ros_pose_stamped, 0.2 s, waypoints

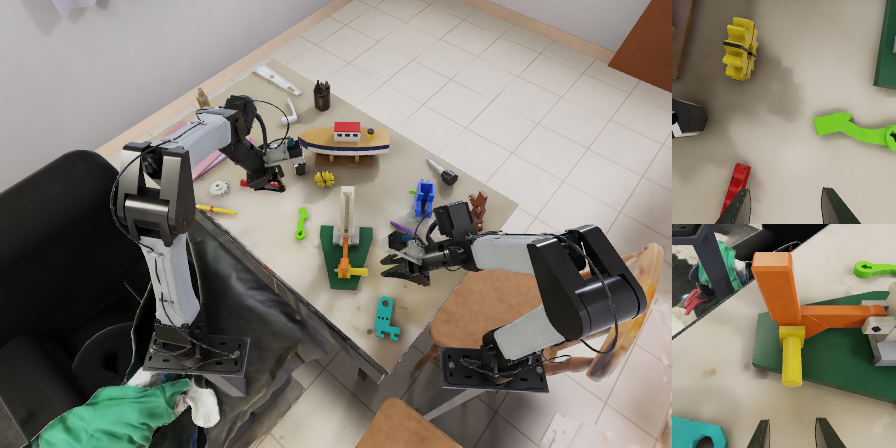R 198 -88 54, -2 84 -54, 100 2 0, 28. L 403 174 87, 9 -49 -86, -98 -19 0, 42. Camera -189 0 857, 53 3 -85, 5 -100 -1
right_pose: {position: {x: 0.1982, y: -0.0879, z: 0.0541}, orientation: {x: -0.615, y: -0.624, z: -0.337, w: 0.344}}
right_gripper: {position: 0.0279}
left_pose: {position: {x: 0.4032, y: 0.1736, z: 0.0874}, orientation: {x: 0.744, y: -0.615, z: 0.200, w: 0.166}}
left_gripper: {position: 0.0422}

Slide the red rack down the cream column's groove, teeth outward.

right_pose: {position: {x: 0.1981, y: -0.0880, z: 0.0539}, orientation: {x: -0.611, y: -0.626, z: -0.341, w: 0.343}}
right_gripper: {position: 0.0285}
left_pose: {position: {x: 0.4280, y: 0.1886, z: 0.0856}, orientation: {x: 0.723, y: -0.673, z: 0.129, w: 0.086}}
left_gripper: {position: 0.0432}
